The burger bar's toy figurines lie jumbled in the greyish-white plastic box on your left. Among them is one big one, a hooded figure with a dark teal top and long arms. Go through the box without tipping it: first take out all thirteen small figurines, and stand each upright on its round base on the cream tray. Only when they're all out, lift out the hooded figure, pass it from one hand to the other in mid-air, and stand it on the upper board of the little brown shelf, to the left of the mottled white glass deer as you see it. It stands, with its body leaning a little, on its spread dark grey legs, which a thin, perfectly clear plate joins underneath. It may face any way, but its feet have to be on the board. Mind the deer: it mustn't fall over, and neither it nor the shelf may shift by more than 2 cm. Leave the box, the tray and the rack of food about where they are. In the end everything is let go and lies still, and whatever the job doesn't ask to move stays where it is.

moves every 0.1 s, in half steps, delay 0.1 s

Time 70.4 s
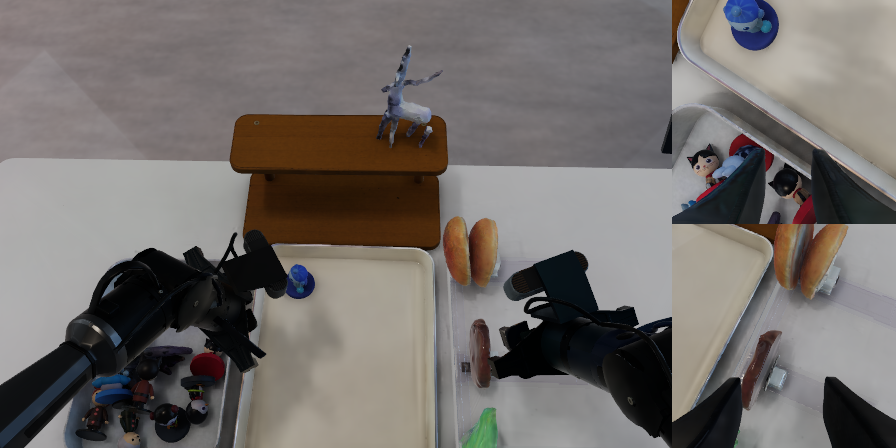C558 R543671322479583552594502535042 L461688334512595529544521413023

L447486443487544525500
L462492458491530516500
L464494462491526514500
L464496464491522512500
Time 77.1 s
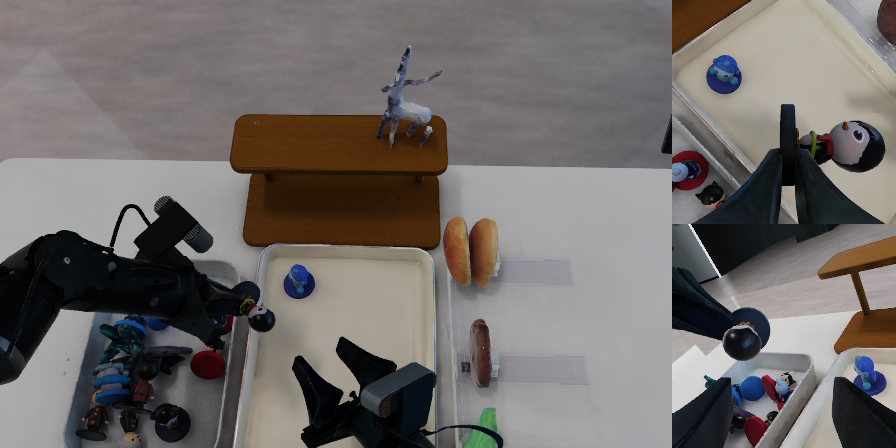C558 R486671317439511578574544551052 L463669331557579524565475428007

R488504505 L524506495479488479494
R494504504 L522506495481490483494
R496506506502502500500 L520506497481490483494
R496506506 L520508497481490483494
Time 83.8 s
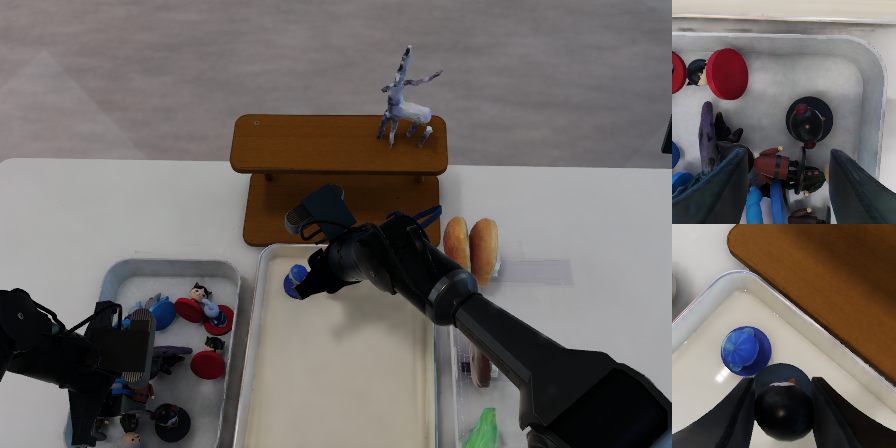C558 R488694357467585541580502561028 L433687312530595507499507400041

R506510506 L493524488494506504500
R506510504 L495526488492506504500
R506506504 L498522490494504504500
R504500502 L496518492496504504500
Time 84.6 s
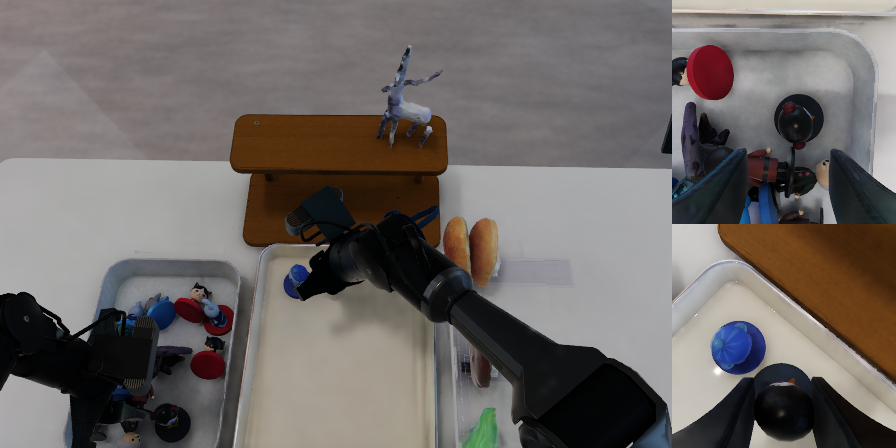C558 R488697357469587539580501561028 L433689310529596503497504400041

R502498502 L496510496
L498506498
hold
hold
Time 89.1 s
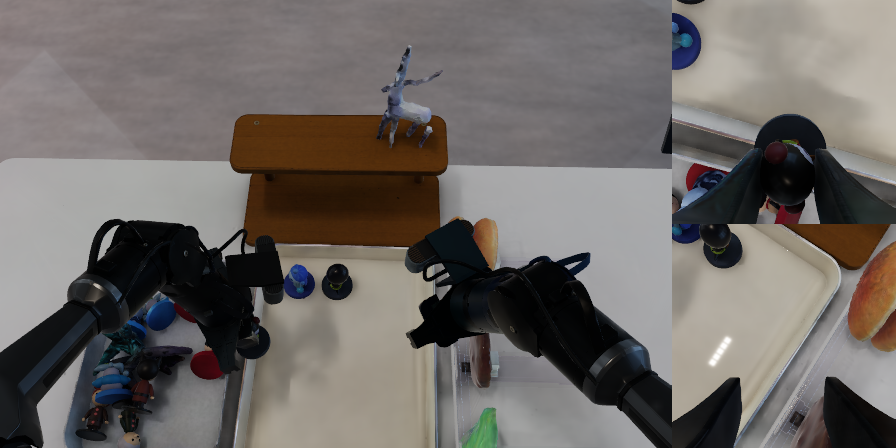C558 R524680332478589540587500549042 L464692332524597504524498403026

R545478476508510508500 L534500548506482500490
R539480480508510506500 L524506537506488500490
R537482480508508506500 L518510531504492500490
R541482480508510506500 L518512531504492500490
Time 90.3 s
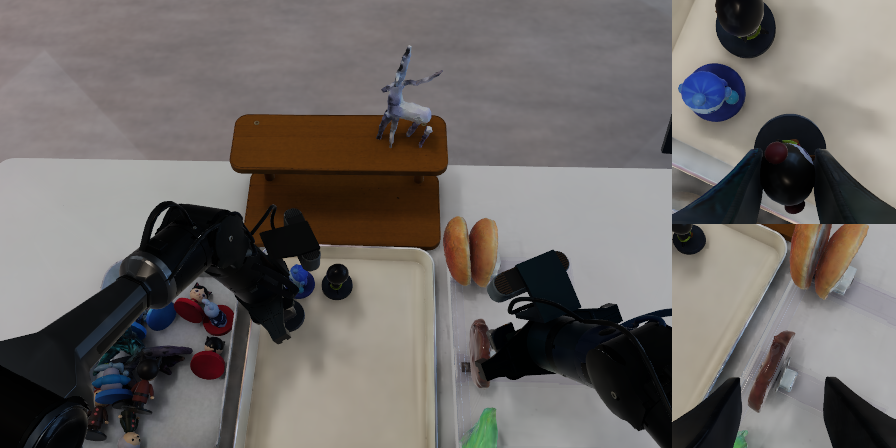C558 R540673322478584549592501539042 L473697342525596509539499408026

R516492495506506504500 L501508512
R510494498504504504500 L500506510
R508496502 L500504508
R504498504 L500502506
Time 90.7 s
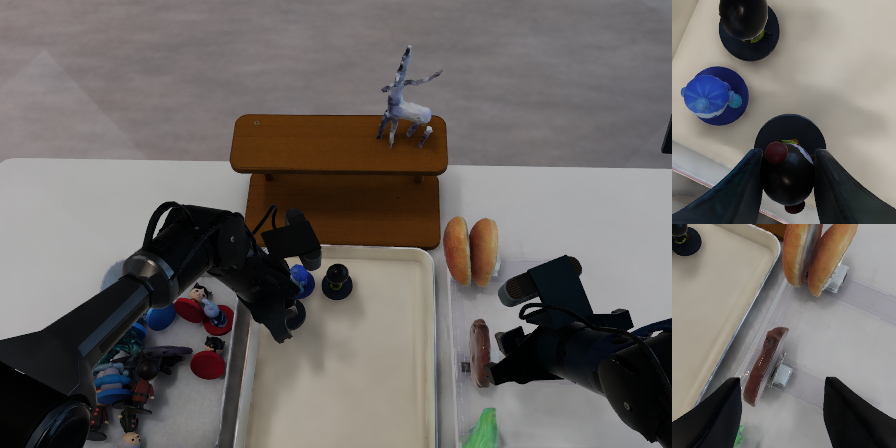C558 R542672321479583551593501537042 L474697343525596510539499408026

L498502506
L500502506
L498502506
L500500504
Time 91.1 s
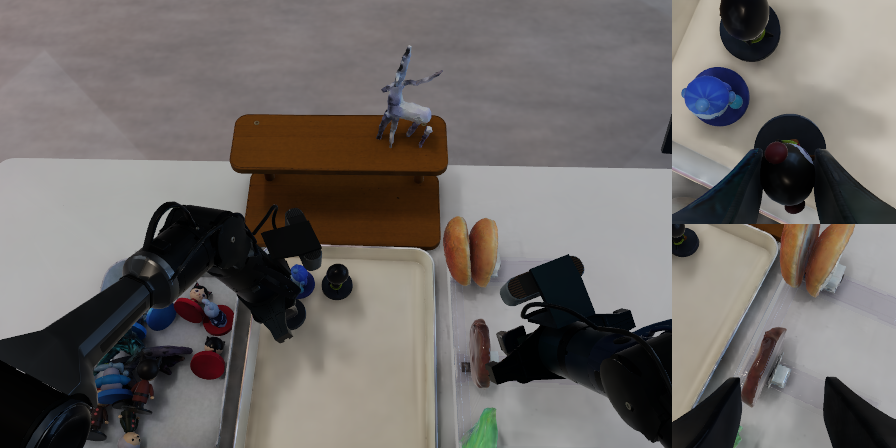C558 R542672321479583551593501537042 L474698343525596510539499408026

L500498504
L500498504
L500498504
hold
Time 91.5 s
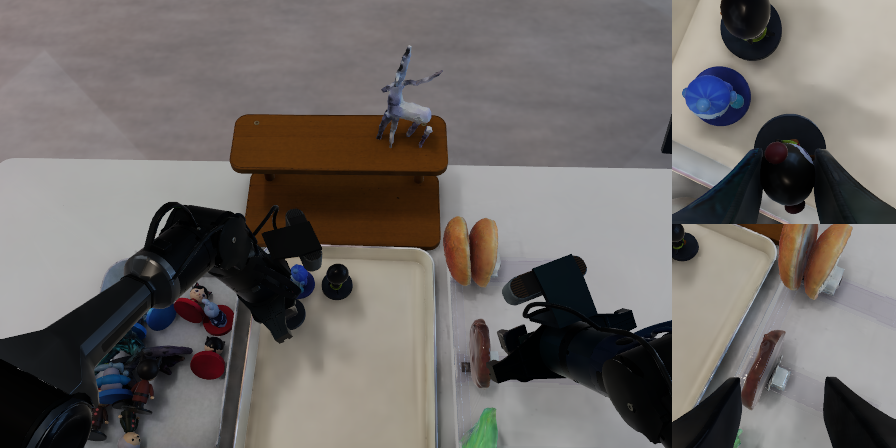C558 R542671322478583552593502536042 L474698343524596510539500408026

hold
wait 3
L498516498494500500490
L498530496488500503490
L496538496490500502490
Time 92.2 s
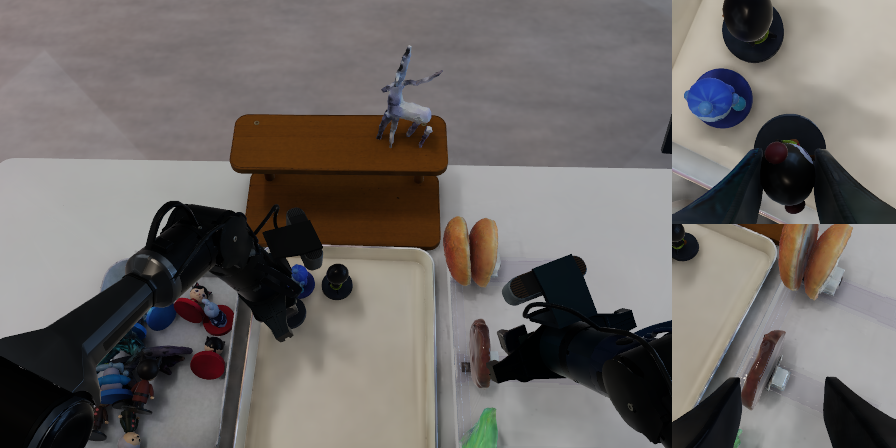C558 R542671322478582552593502536042 L474699344524597510539500408026

L496538494490498500490
L496526494494498500490
L498520494
L498512494
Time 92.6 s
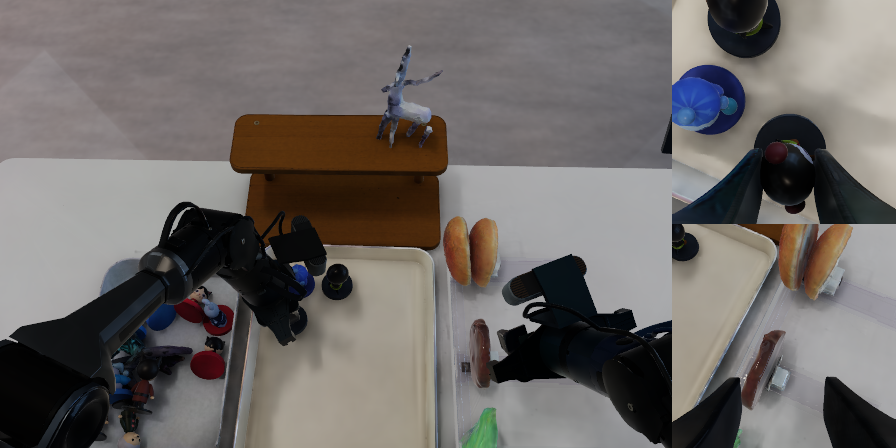C558 R542671322478582552593502536042 L474704344523597507538498408026

L498508494
L498506494
L498506494
L498506494
L498504494
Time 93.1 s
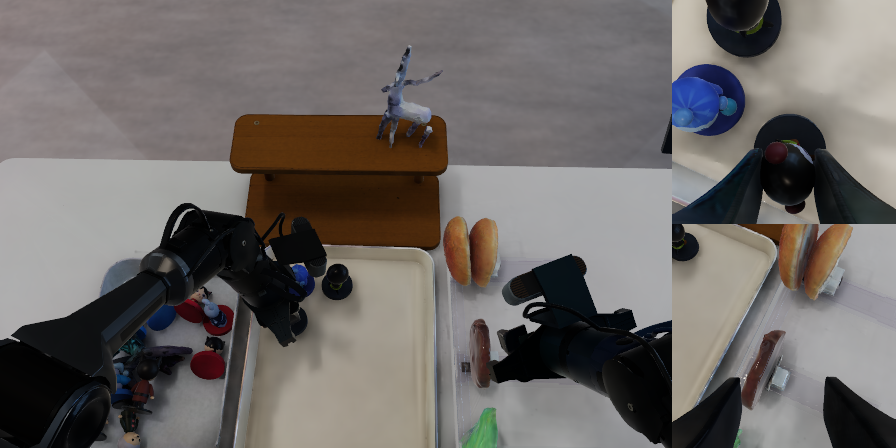C558 R542671322478582552593502536042 L474705344523597507539497408026

L498502496498500498516
L498502498498500498516
L498500500500500500513
hold
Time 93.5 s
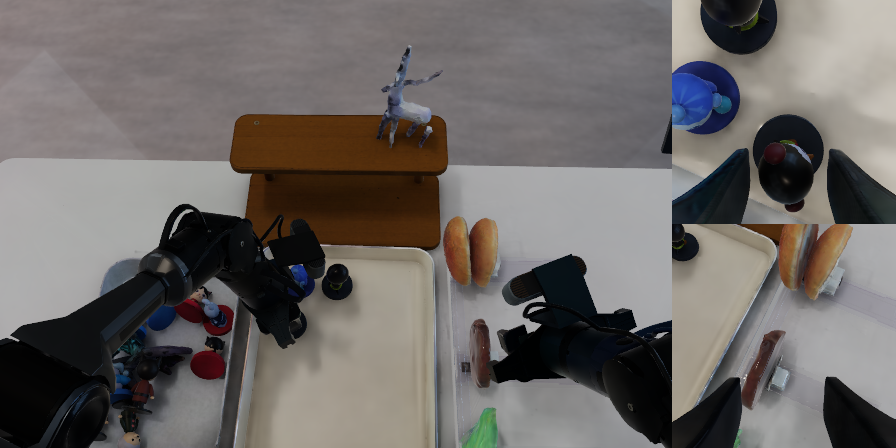C558 R542671322478582552593502536042 L474705343524597506539496408040

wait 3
L498488500
L496478498
L492454496
L488432497
L471424483502506508500
L454428470505512514500
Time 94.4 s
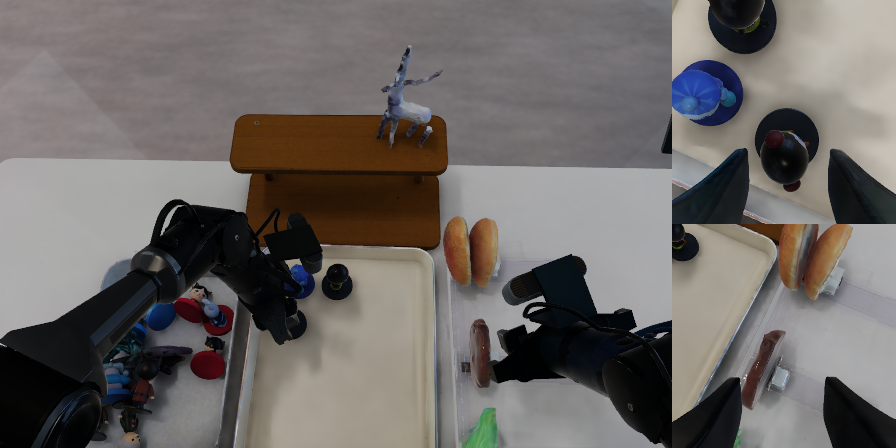C558 R542671322478582552593502536042 L473700343524597506538496408040

L440446455505520522477
L431466443505524526477
L439480447503522524489
L439484447503524524500
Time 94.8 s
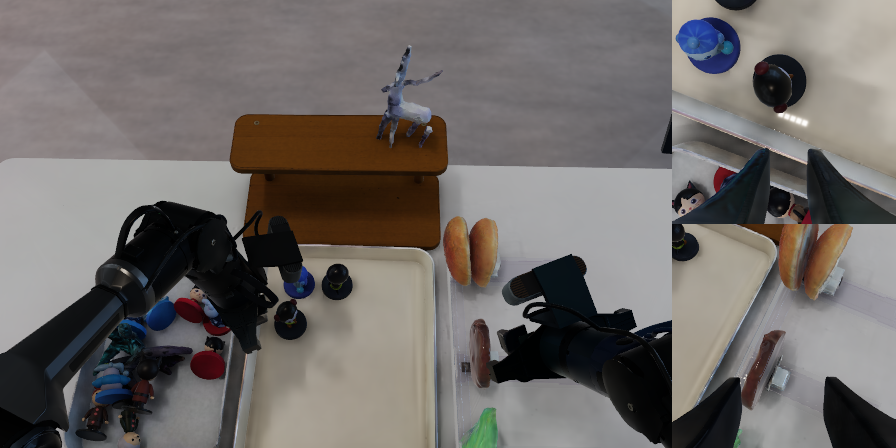C558 R542671322478582552593502536042 L464691336515599508530503405019

L437480445505526526500
L445482451505524524500
L443482449505526524500
L439480445505528526500
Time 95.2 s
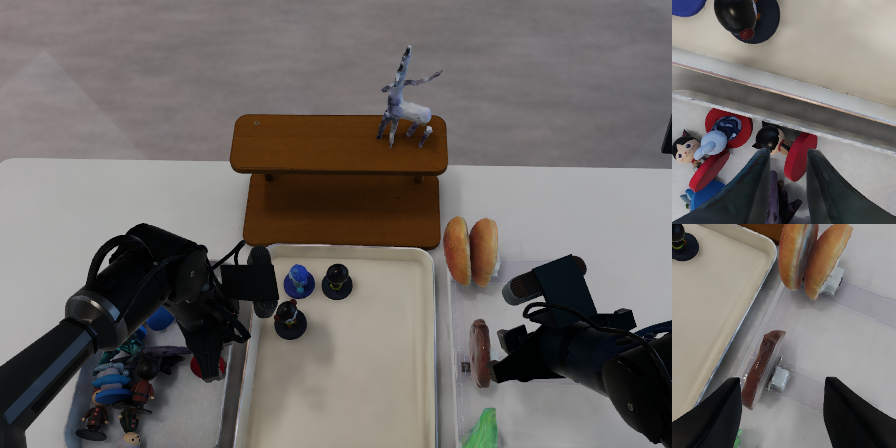C558 R542671322478582552593502536042 L455689329504599510518510402019

L447482451503524524500
L445482449505526526500
L441482447507526526500
L446484453505524522500
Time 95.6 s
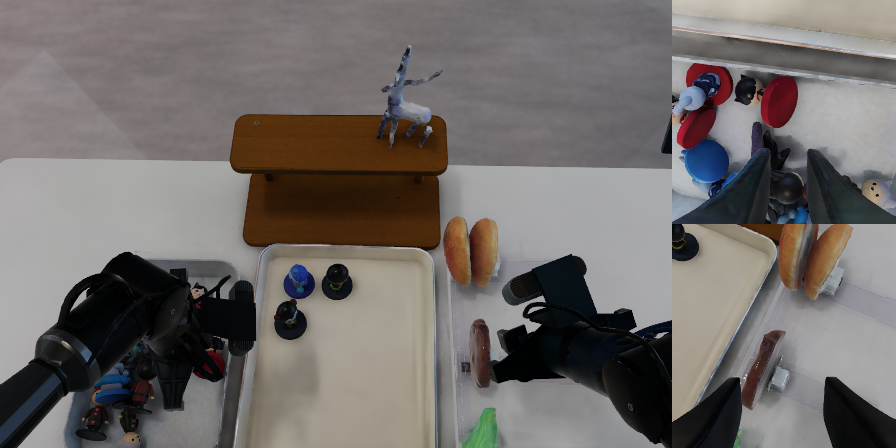C558 R542671322478582552593502536042 L446687321494599514503514401019

L450486456505522520500
L456488462503520520500
L460490466503518518500
L464492470503514516500
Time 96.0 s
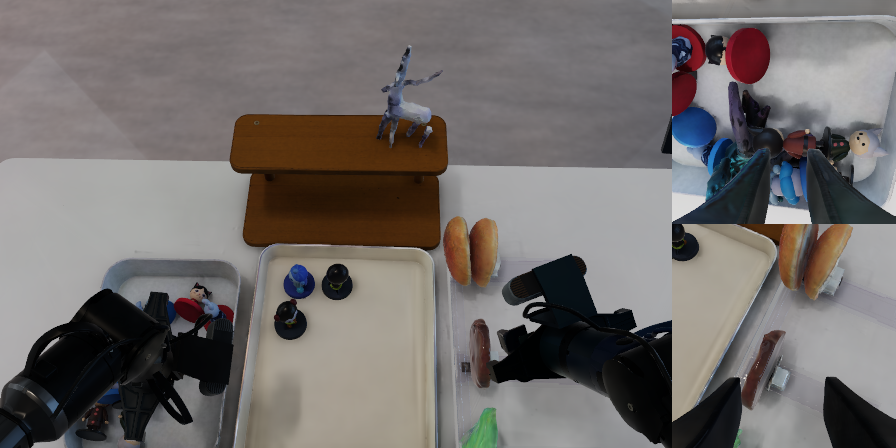C558 R542671322478582552593502536042 L439685314486597519490517402019

L477492479500510510500
L481498485498506510500
L483504487496504508500
L481506485494502508500
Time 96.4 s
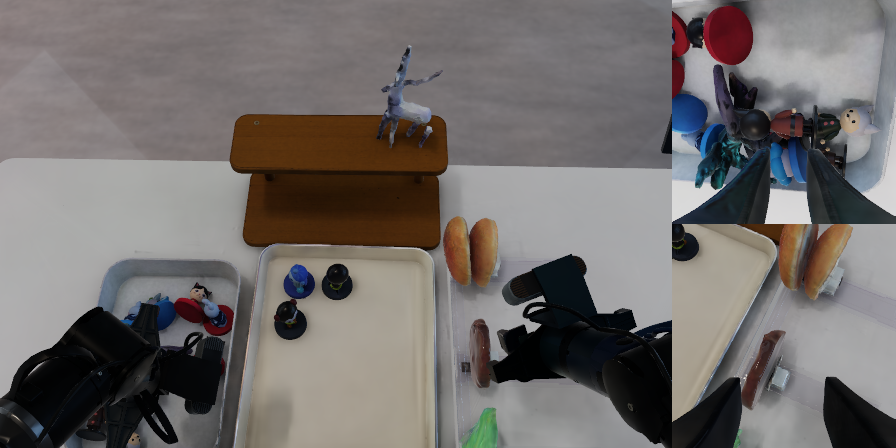C558 R542671322478582552593502536042 L435685311483596520485518403019

L481506485494502508500
L483504487494502508500
L483506489494500508500
L484508491494500508500
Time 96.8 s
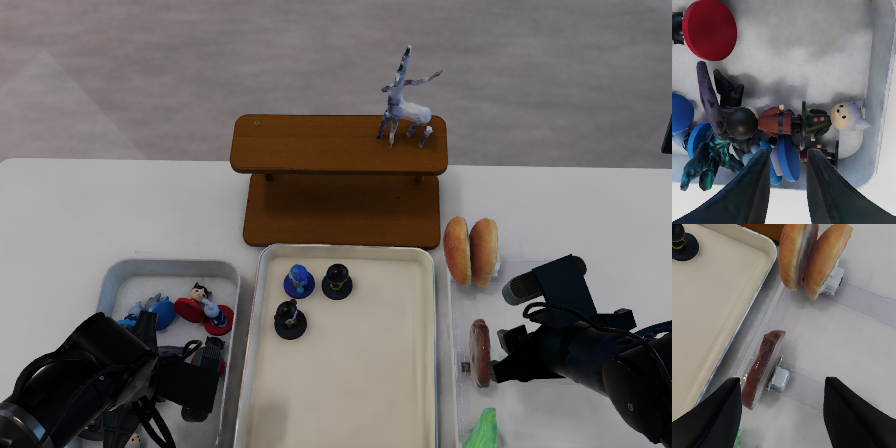C558 R542671322478582552593502536042 L434686310480596518484515402019

L486506493494500506500
L488504495496500506500
L490502495496500506500
L492502494496500506500
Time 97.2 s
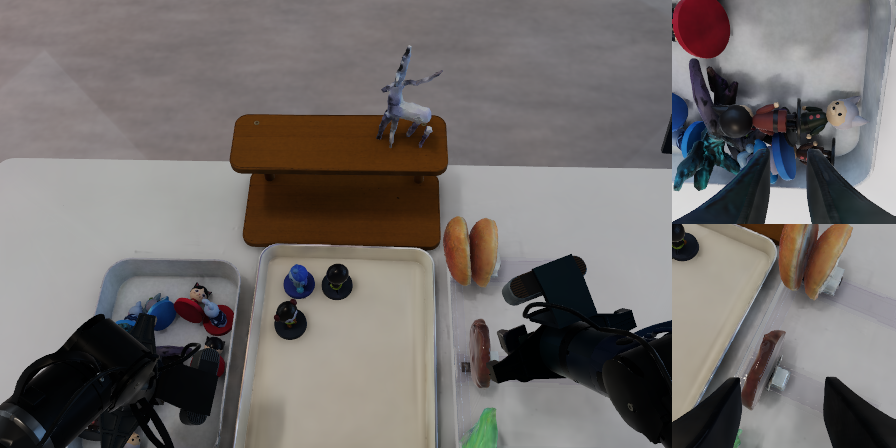C558 R542671322478582552593502536042 L433687309479596517484514402019

L492502496
L492502496
L492500496
L496500496
hold
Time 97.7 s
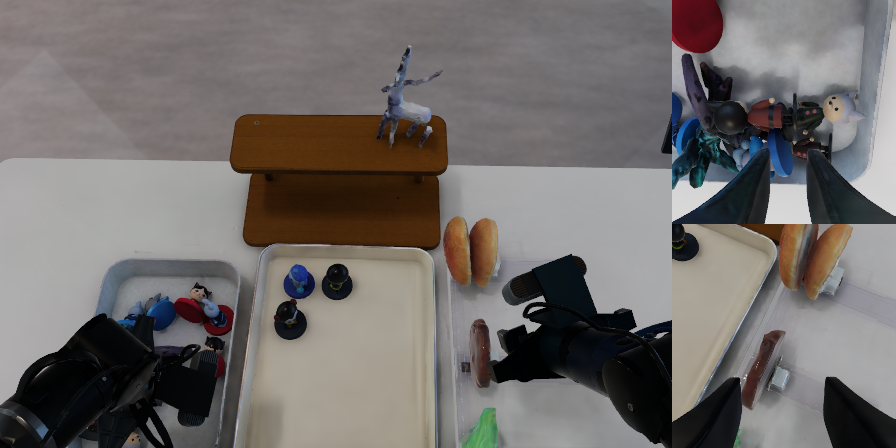C558 R542671322478582552593502536042 L432687309477596516483512402019

hold
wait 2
L494518502
L488536503
L484556507
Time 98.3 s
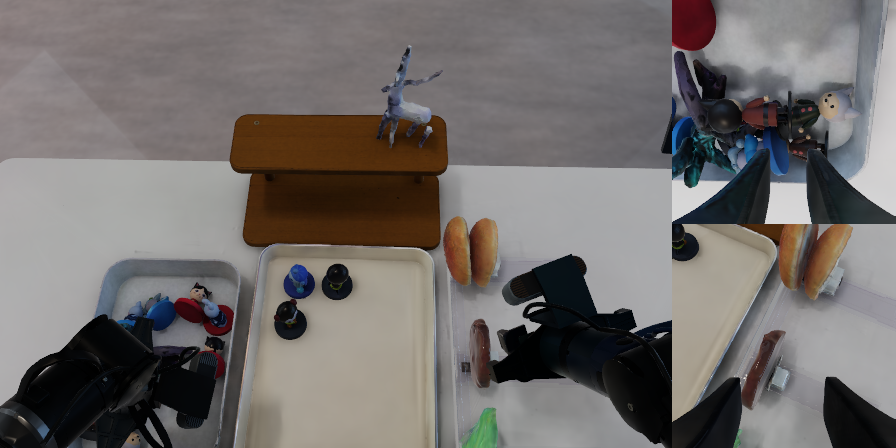C558 R542671322478582552593502536042 L431688308476596514483511402019

L483564513502502498500
L487556515
L493546514
L497530514504502496500
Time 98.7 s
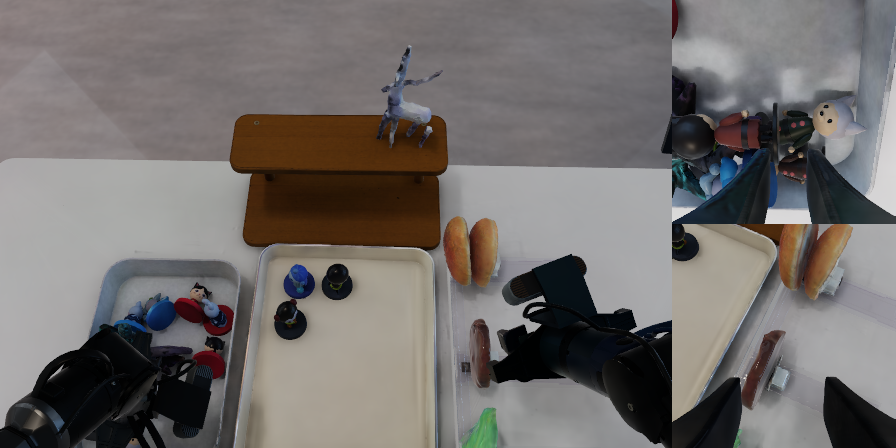C558 R542671322478582552593502536042 L428698308475596513483509402019

L499520512504500496500
L500510510
L502506508
L502502506
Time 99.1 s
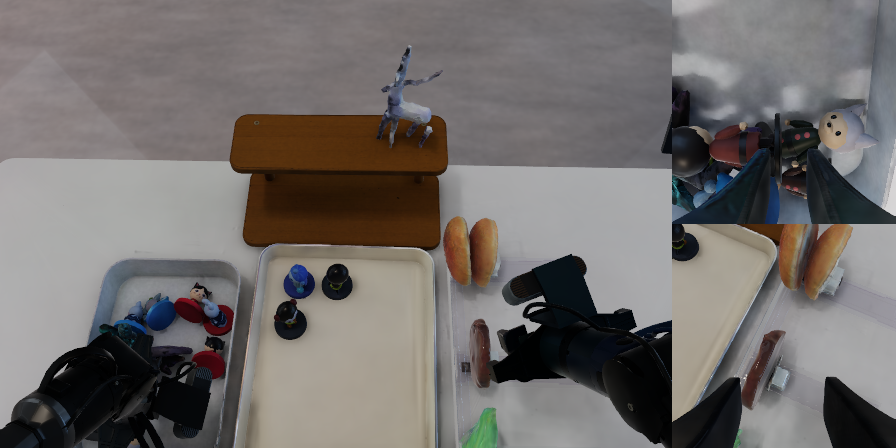C558 R542671322478582552593502536042 L427701309476596513483509402019

L502502506
L502502506504500498482
L502502506504500498482
L502500504504500498495
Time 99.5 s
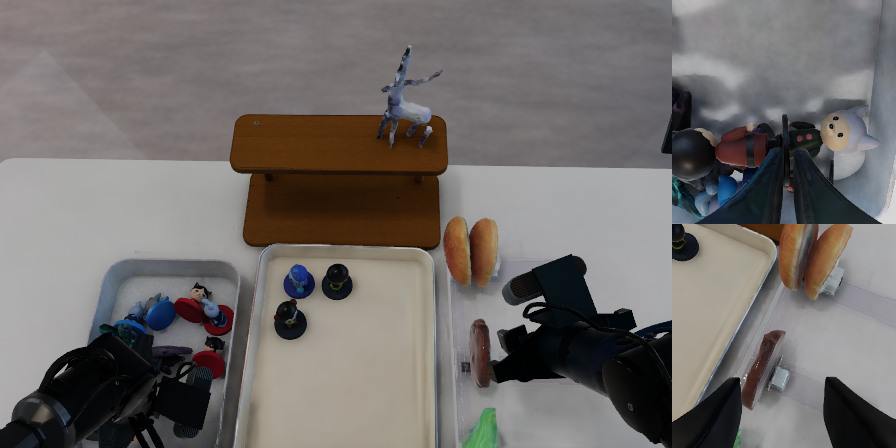C558 R542671322478582552593502536042 L427701309476596514482510402004

hold
hold
hold
R480500497494498506500 L500488500
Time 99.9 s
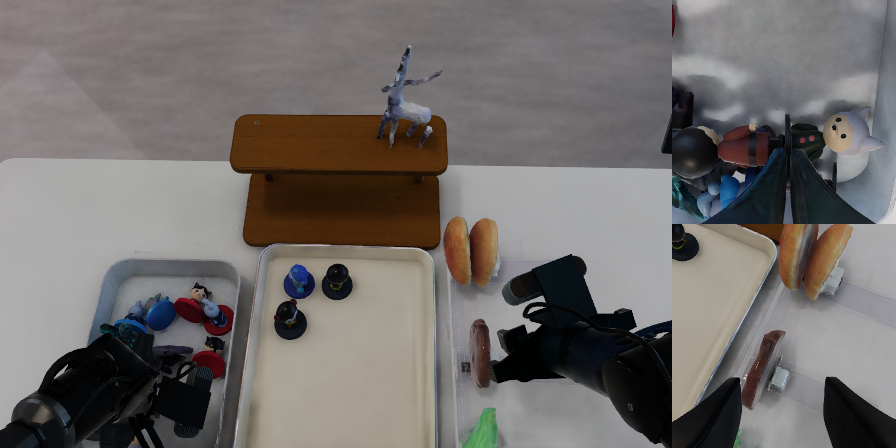C558 R542671322478582552593502536042 L427702310477596515482511402002

R458502496489498513500 L500476500
R432502495481496519500 L500458500
R414504494473496521500 L502442502
R426504494475496519500 L502448500
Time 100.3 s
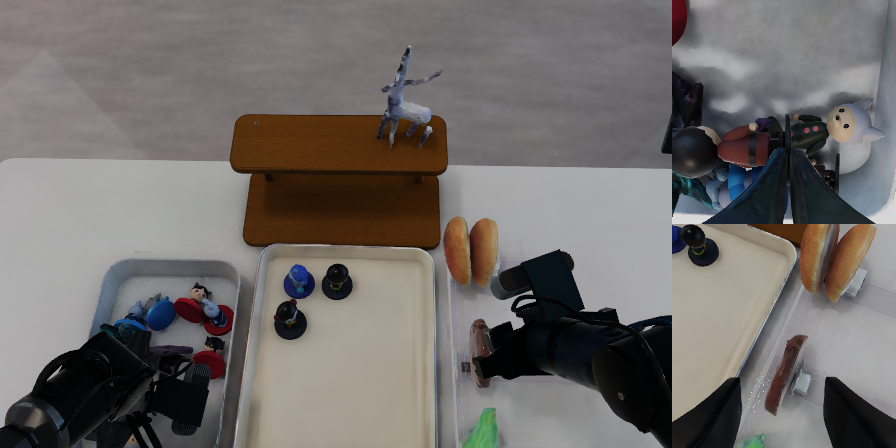C558 R536671322472583548592510537042 L427698310477596516482512402002

R423506490473496519500 L506444496500500500499
R417506490471496521500 L510440494500502500499
R427506490475496517500 L510446496500502500499
R423504488473498519509 L526460493508512504499
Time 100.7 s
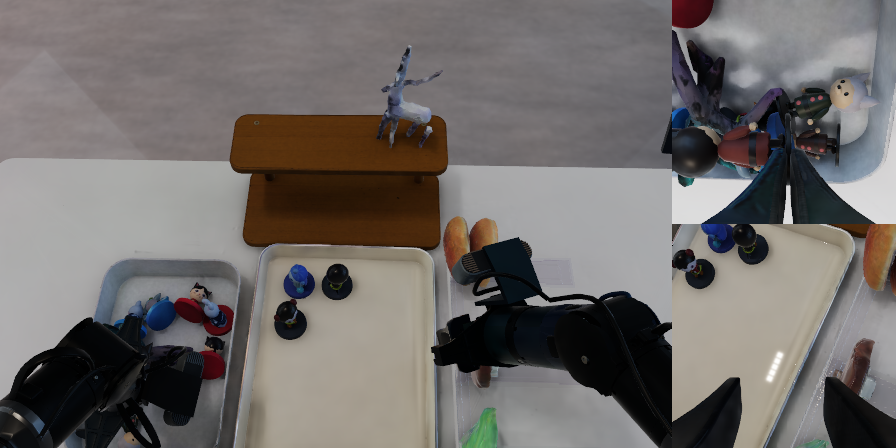C558 R524672321462585536590525536042 L427690311476595517482513402002

R415504488469496520509 L542472490514520505499
R425504490473496517500 L538480492514518505499
R423504488471496517500 L538486490518518505499
R417504486469496520500 L546490490522522507499
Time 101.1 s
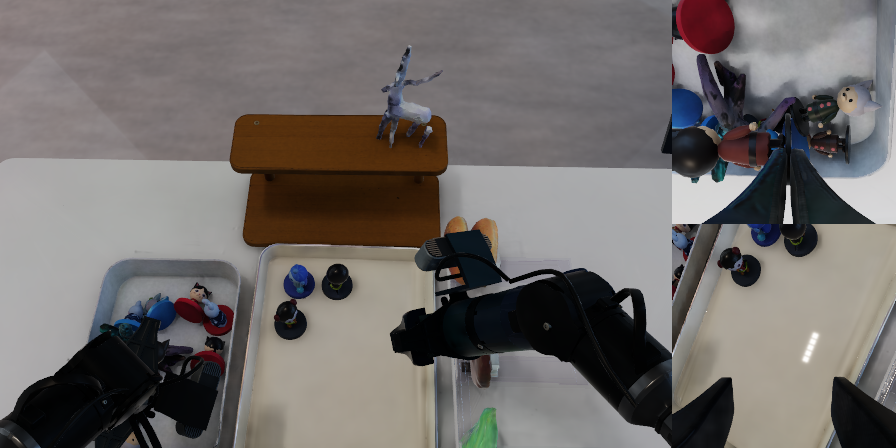C558 R512672321452585524586539532051 L433686310476594526473519406002

R427504486473496515500 L542492492522520505499
R423504484471494517500 L546492494524520501499
R417502484469494520500 L554492495528522497499
R427502486473494515500 L548492498524520495499
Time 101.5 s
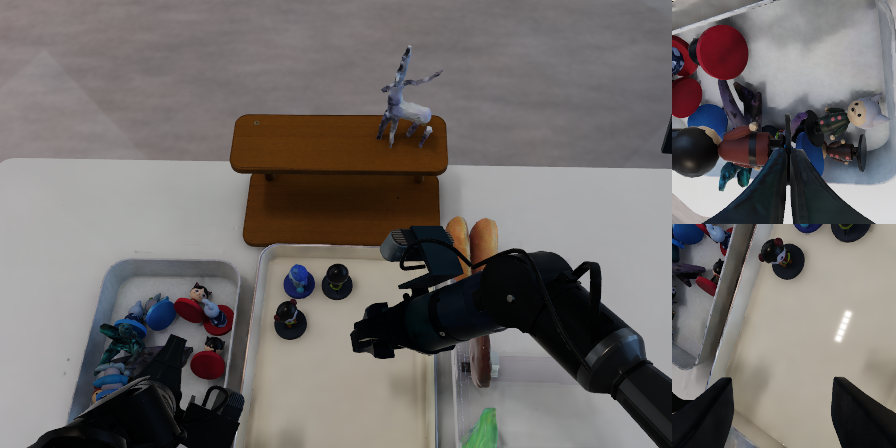C558 R501672320444582512581552526051 L439685308477589539461528412002

R423502484473494517500 L554492497524520493499
R423500484471494517500 L556490497526522491499
R429500483473494515500 L554490495524520491499
R437500483475492513500 L548490496521518489499
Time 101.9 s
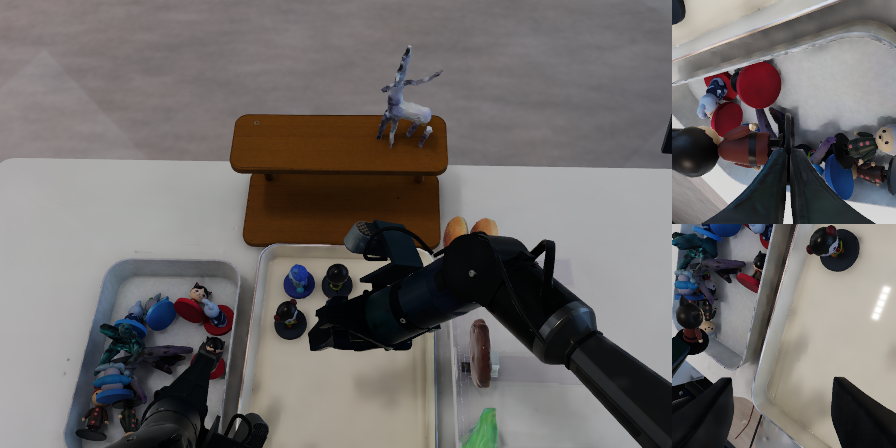C558 R489673320436577501575563520051 L447685307484583553452540422002

R445500483479492511500 L544492496517514489499
R451500484481494511500 L540492496515512489499
R457500484484494509500 L536492496512512491499
R465500486486494507500 L530494497510510494499
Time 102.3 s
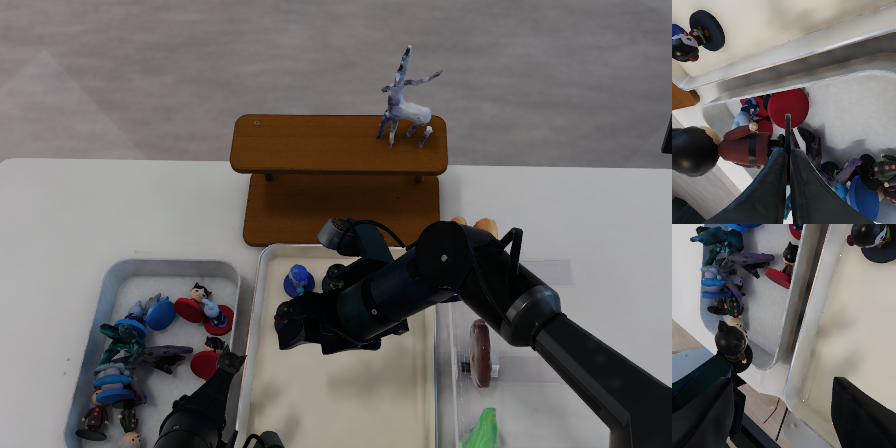C558 R481673320431572493571569514051 L454685306493579561449550430002

R469500486488494507500 L524494497508508496499
R473500485488494507500 L522496497508506496499
R473500485488494505500 L522496497508506496499
R473498485488494505500 L522498497506508496499
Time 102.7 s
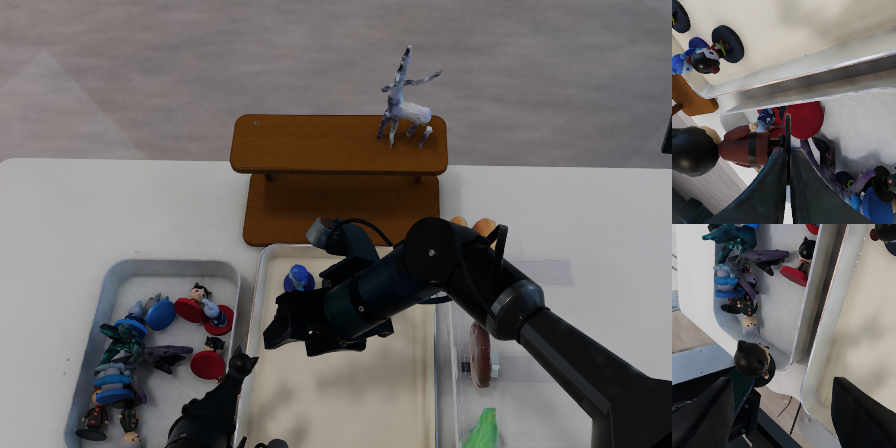C558 R477673320428569490568572511051 L457684306497576565448554434002

R475498485490494504500 L520498497506506496499
R483500485492494502500 L514500499504504498499
R489500485494494502500 L510500500
R491500486496496500500 L506500500
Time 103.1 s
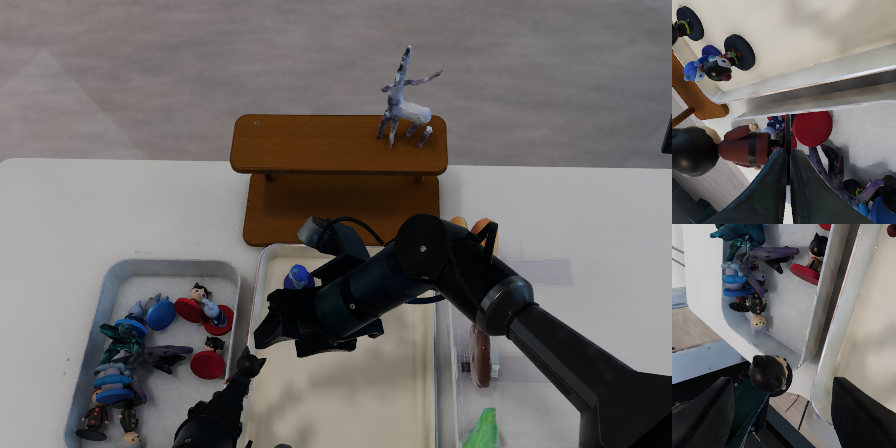C558 R475673320427567487567574510051 L459684305500574567448557437002

R491500486496496500500 L506498498
R493500486496496500500 L506500498
R493500488 L506498498
R496500494 L504498500
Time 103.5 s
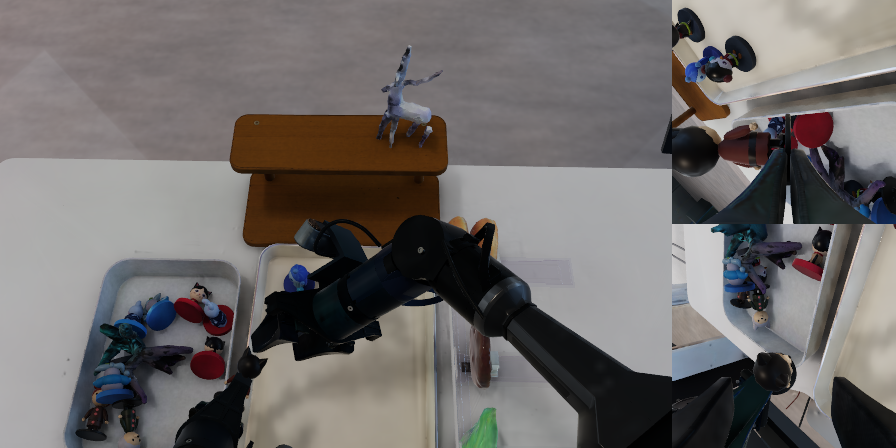C558 R474673318427567486566574510051 L459684305500574567448557437002

hold
hold
hold
hold
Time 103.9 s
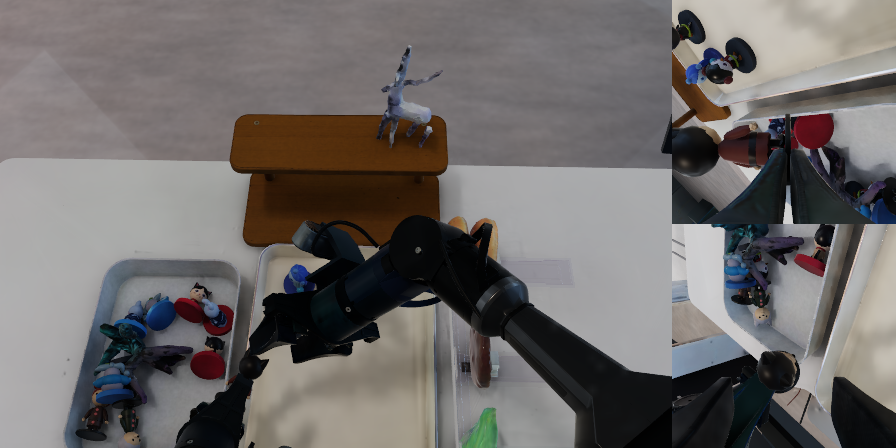C558 R474673318427567485566574510051 L459684305501574567447557437002

hold
R490508491500502498500
R479516483498506494500
R469526480500508494500
R465536484500508494500
R472538495502506494500
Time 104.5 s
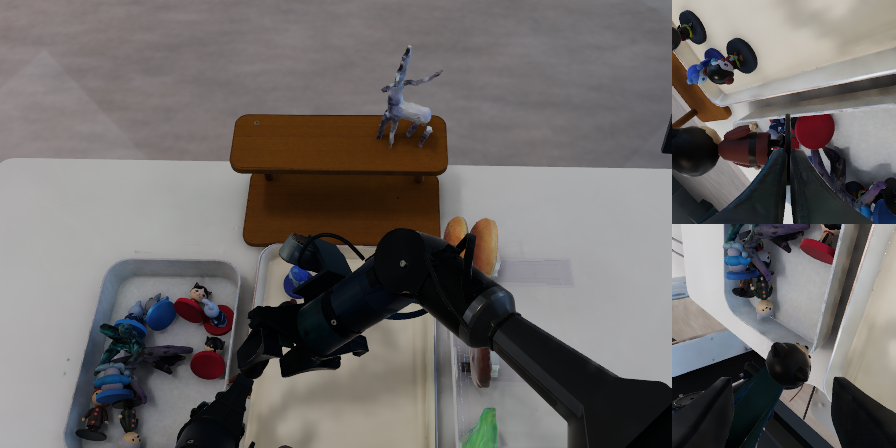C558 R469674314428568484567573507051 L460684305501574567447557437002

R478536501502506496500
R486526507504504498500
R492518508
R496512508
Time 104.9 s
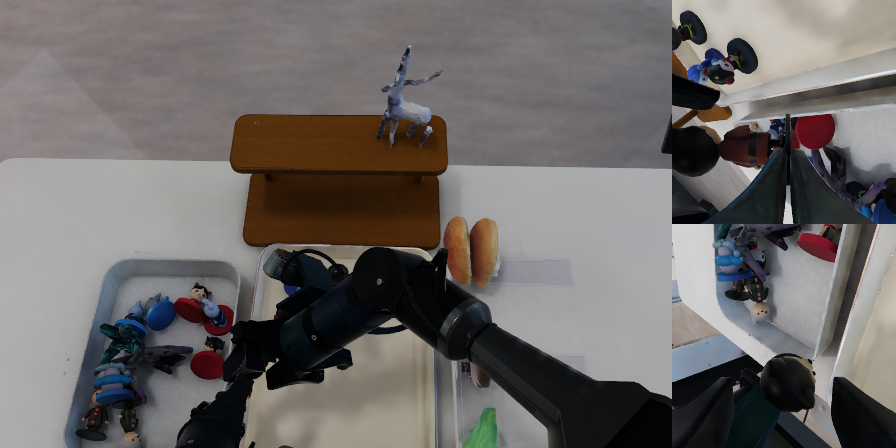C558 R466679312429569484569572506051 L460684305501574567447557437002

R498508506
R500506506
R500506506
R500506508
R502506506
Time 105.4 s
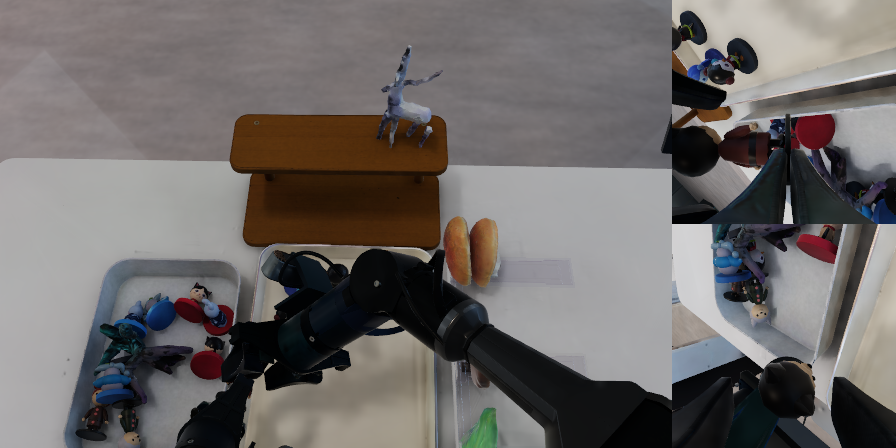C558 R465679313429569485569572506051 L460684305501574567447557437002

R502506506502502498460
R502504504502500498460
R502502502502500500463
R502502502500500500474
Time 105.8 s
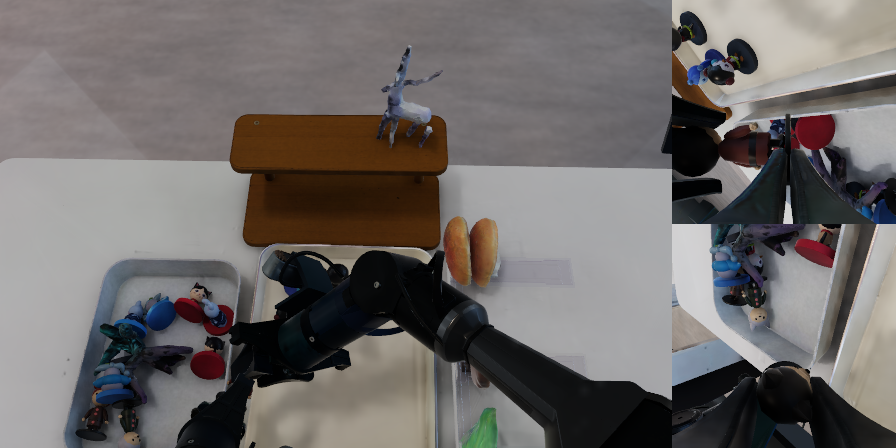C558 R465680313429569486569572506026 L460684305501574567447557437002

R502502502500500500474
R502502502500500500474
L500500500500500500514
L500500500500500500514
L500500500500500500510
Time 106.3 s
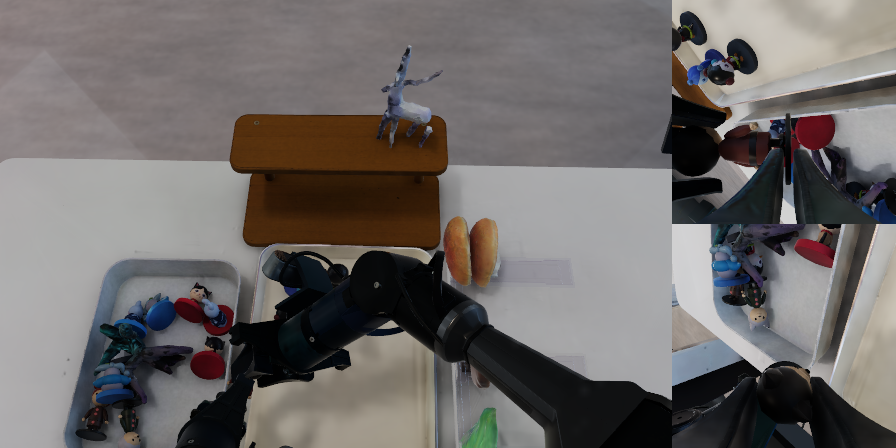C558 R465680313429569486569572507026 L460684305501574567447557437010

hold
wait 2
R498500500 L500494494
R498502502 L499488488
R500504508502502498490 L497476478
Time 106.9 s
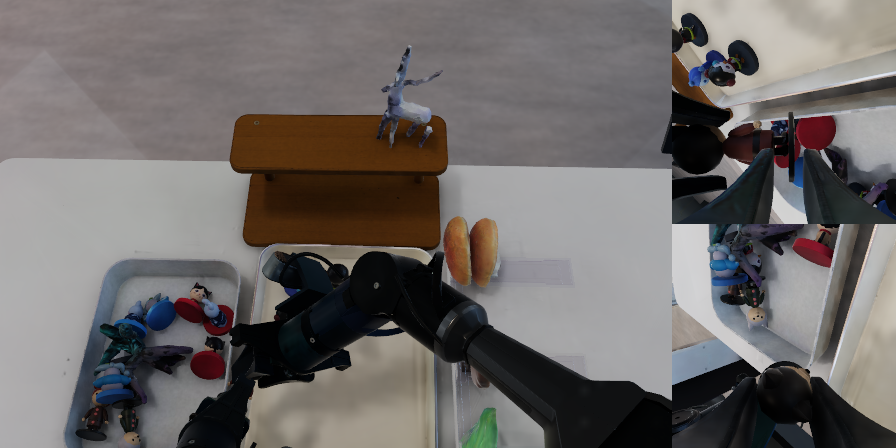C558 R465681313429569485569572507026 L460684305502574567446557438015

R505506514 L489468471498496500500
R519508529507506488490 L473470477492486500500
R534510544511510477490 L459478486488480501500
R547508560514516469490 L446490501486472501507
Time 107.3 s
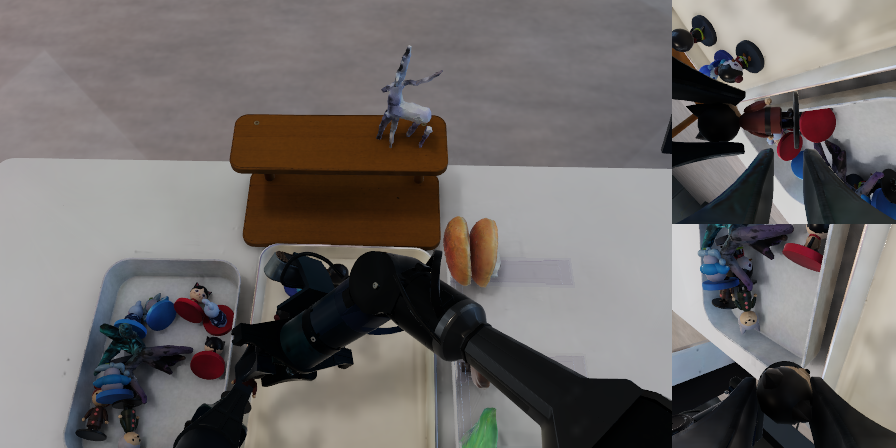C558 R467682315432572487572569508026 L460679302502575567448557437015

R557508565516520465490 L436500511484466501507
R561510563516522463490 L435504515482462499500
R563510561516522461490 L437506515482462497500
R563510561516524461490 L439506515482462497500
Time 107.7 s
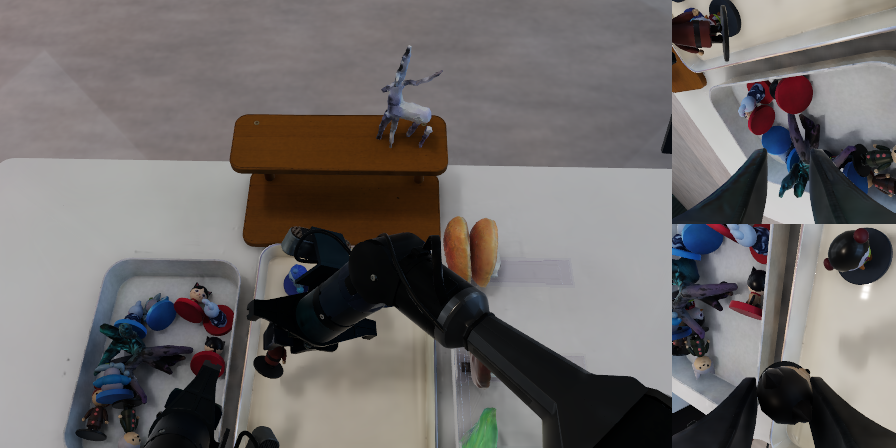C558 R475684326446584502584554506026 L452678304491580560460552425021

R565510561518524461490 L439506515482464497500
R563510559518526463490 L441506515482464495500
R561508557520526465490 L445508513482464495500
R561506557520528465490 L447508513482464493500
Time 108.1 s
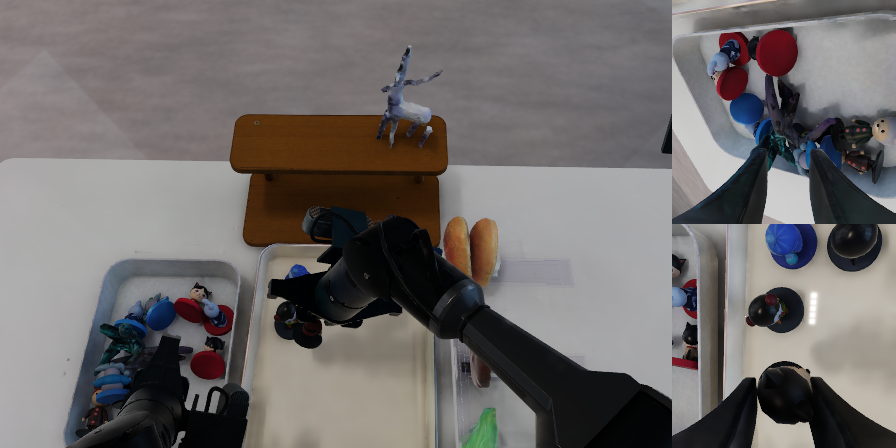C558 R485687335466593517594535499026 L442678308482584551477546414021

R557506553522528465490 L449510513482464493500
R555504553522528467490 L451510512482464493500
R555504551524528467490 L451512512482466493500
R553502549525526471490 L458514506484470493500
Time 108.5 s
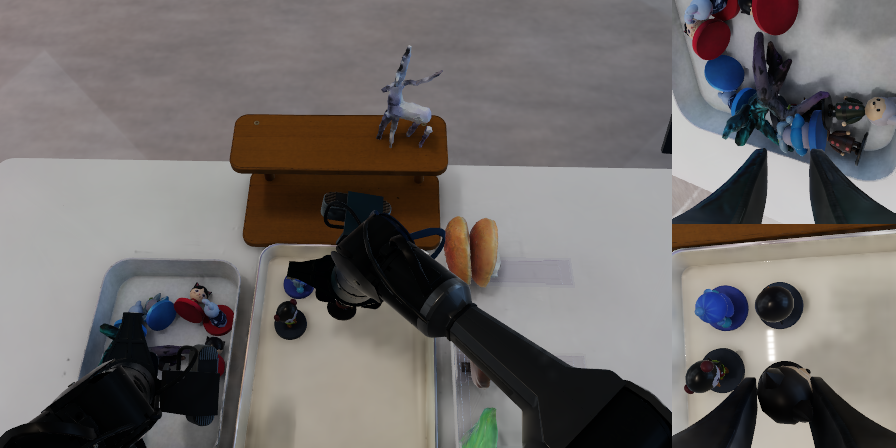C558 R494689345487594532598517489026 L433679312476589539496540408021

R548502544523524473490 L466516500486478495500
R538498536519520479490 L476516495488484497500
R529504527515516483490 L484518493488488499500
R521506519511512487490 L490518493490492500500
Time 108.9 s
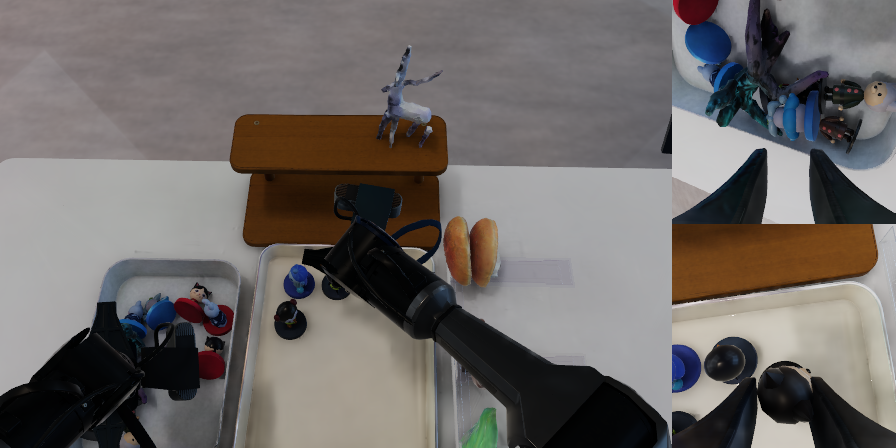C558 R501690352504590543598505479026 L428681313473591531508534406021

R515508513509510490490 L492516490490494500500
R513510511508508492490 L494514490492494500500
R510510509506506494490 L493514488492494500500
R508512506504504496490 L493514488492494500500
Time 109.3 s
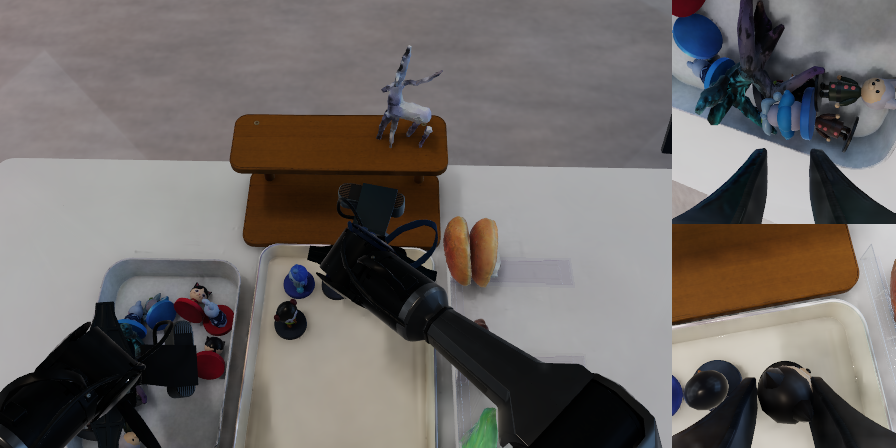C558 R504692354511588546597501475026 L427682313472592528509532406021

R504514504504504496490 L493514488492494500500
R502512504 L493514488492494500500
R502506502 L495512488494494500500
L495510488494496498500
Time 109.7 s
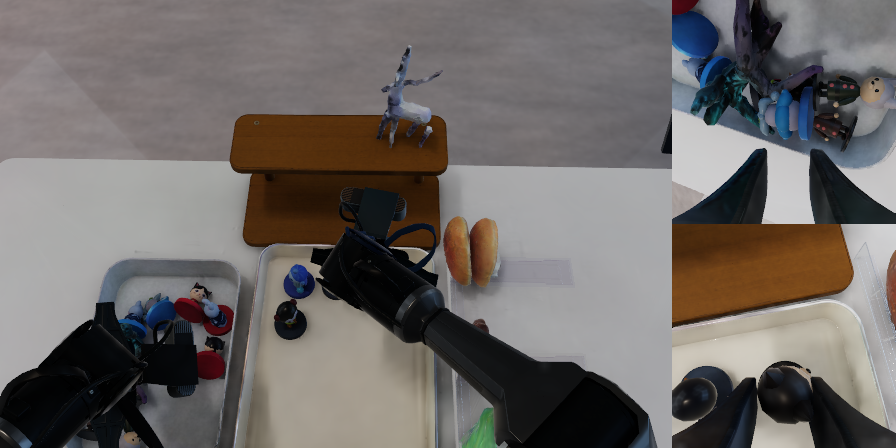C558 R505695355514587547596499473026 L426683313471592527509531405021

L495510488494496498500
R498496502 L495510488494496500500
R498496502 L497510488494496500500
R498496500 L498508490
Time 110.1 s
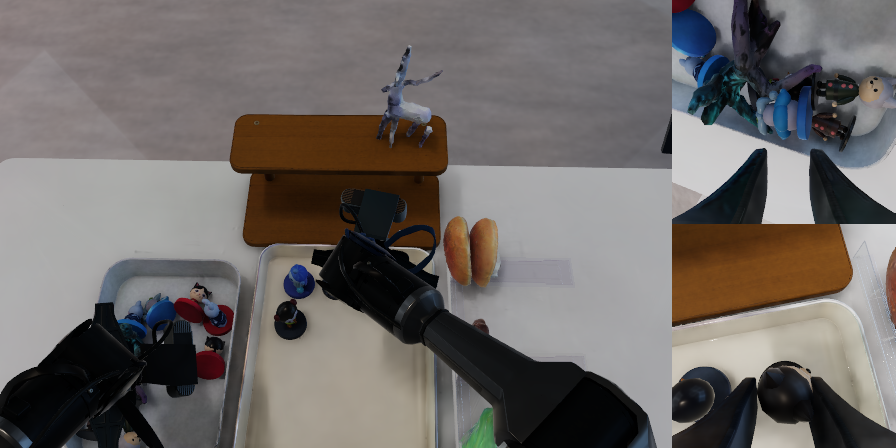C558 R505695355514587547596499473026 L426683313471592526510530405021

L498506492
L498504494
L498502496
hold
